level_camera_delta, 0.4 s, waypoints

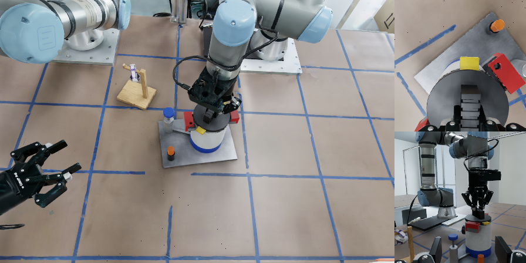R -229 574 253, 79 0 61, 61 0 -79, 64. L 100 637 431, 0 100 0, -87 0 49, 21. Camera 811, 8 87 49, 100 -9 0

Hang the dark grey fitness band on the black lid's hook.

R500500500500500500501 L500505499500557500479
